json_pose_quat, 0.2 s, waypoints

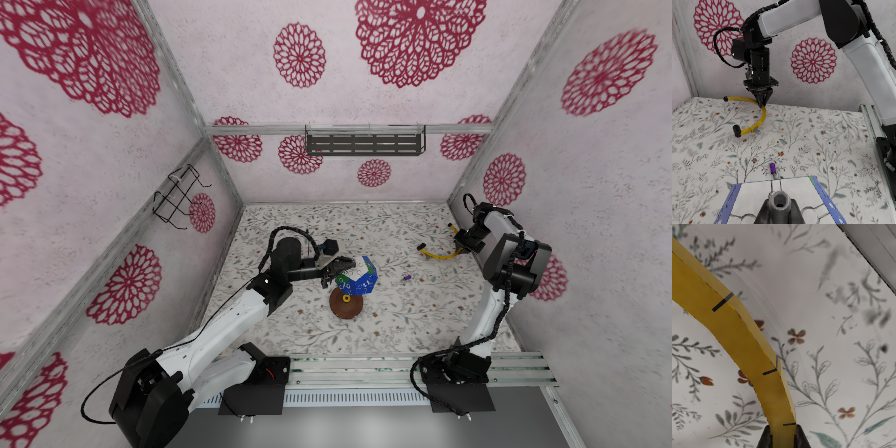R 412 -470 49, 5 2 -100, -73 -68 -5, 11. L 227 15 283, 21 -97 -15, -98 -20 -2, 9. Camera -56 59 799, 64 0 -77, 0 -100 0
{"right": {"position": [0.412, -0.470, 0.049], "rotation": [0.019, -0.916, 0.401, -0.019], "gripper": 0.011}, "left": {"position": [0.227, 0.015, 0.283], "rotation": [0.406, 0.583, -0.482, 0.512], "gripper": 0.009}}

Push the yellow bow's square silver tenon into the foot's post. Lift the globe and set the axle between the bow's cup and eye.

{"right": {"gripper": 0.000}, "left": {"position": [0.235, 0.016, 0.254], "rotation": [0.387, 0.604, -0.481, 0.504], "gripper": 0.000}}
